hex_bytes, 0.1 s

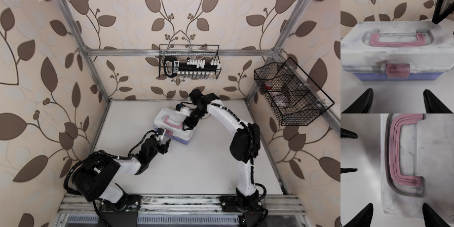R 90 720 508, -41 91 5, 45 15 88, 70. L -42 770 447, 45 37 81, 87 0 -48, 69. Camera 885, -1 77 64, 100 1 0

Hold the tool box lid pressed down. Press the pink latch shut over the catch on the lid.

7D67DD7AE8107E38053EF8008008008008008003EF
